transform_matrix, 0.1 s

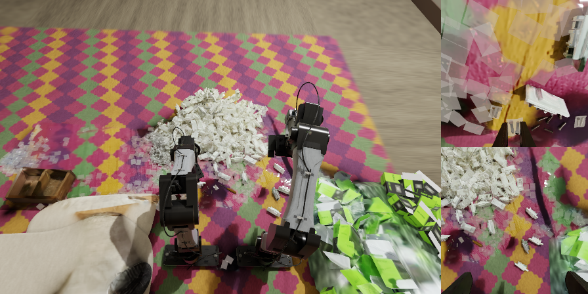R 277 -178 305, 46 0 -89, -2 -100 -1, 92. L 267 154 51, 2 0 -100, 46 -89 1, 13. Camera -187 47 986, 57 -1 -82, 1 -100 2
right matrix: 0.889 -0.021 0.458 0.277 -0.025 -1.000 0.002 -0.178 0.457 -0.013 -0.889 0.305; gripper: 0.092
left matrix: 0.886 0.462 0.023 0.267 0.462 -0.887 -0.003 0.154 0.020 0.013 -1.000 0.051; gripper: 0.013

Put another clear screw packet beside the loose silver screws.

right matrix: 0.888 -0.021 0.459 0.277 -0.025 -1.000 0.002 -0.178 0.459 -0.013 -0.889 0.305
left matrix: 0.946 0.324 0.014 0.251 0.324 -0.946 0.003 0.150 0.015 0.002 -1.000 0.038; gripper: 0.008
